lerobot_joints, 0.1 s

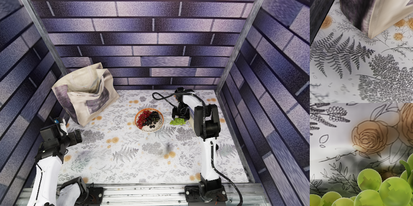R joints 10 130 105 -65 -1 18, 428 -227 38, -1 1 -100, -15 -99 -1, 66. L joints 23 48 32 -27 4 3, 255 400 150, 70 23 -68, 31 -95 0, 94. Camera -138 -38 870, 65 -2 -76, -2 -100 1
{"right_j1.pos": 10.1, "right_j2.pos": 130.0, "right_j3.pos": 104.7, "right_j4.pos": -65.2, "right_j5.pos": -0.8, "right_j6.pos": 18.2, "right_grip.pos": 70, "left_j1.pos": 23.1, "left_j2.pos": 48.0, "left_j3.pos": 32.2, "left_j4.pos": -27.3, "left_j5.pos": 3.8, "left_j6.pos": 3.0, "left_grip.pos": 100}

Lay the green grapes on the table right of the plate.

{"right_j1.pos": 10.1, "right_j2.pos": 130.2, "right_j3.pos": 105.2, "right_j4.pos": -65.3, "right_j5.pos": -0.8, "right_j6.pos": 18.2, "right_grip.pos": 100, "left_j1.pos": 23.1, "left_j2.pos": 48.0, "left_j3.pos": 32.2, "left_j4.pos": -27.3, "left_j5.pos": 3.8, "left_j6.pos": 3.0, "left_grip.pos": 100}
